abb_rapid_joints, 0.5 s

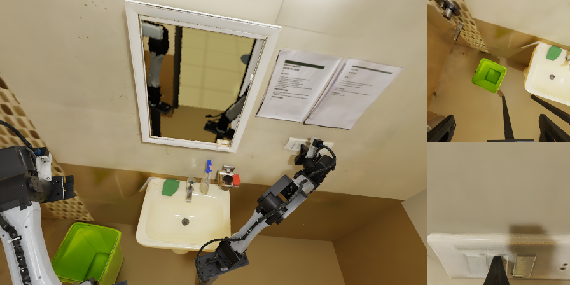R joints -70 114 80 26 -51 -6, 306 -695 450, 94 -33 -9, -33 -95 0, 0. L joints 12 76 99 -83 6 12, 275 269 518, 50 0 -86, -3 -100 -2, 93. Camera -146 18 1177, 57 -32 -75, -31 -94 16
T_ROB_R: MoveAbsJ [-70.3,113.7,79.6,26.1,-51.0,-6.3], vmax, fine, tool0;
T_ROB_R: g_MoveTo 0.0;
T_ROB_L: MoveAbsJ [11.7,76.0,98.9,-83.3,5.7,12.2], vmax, fine, tool0;
T_ROB_L: g_MoveTo 93.2;

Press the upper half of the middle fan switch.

T_ROB_R: MoveAbsJ [-71.1,111.5,73.4,29.2,-50.8,-5.9], vmax, fine, tool0;
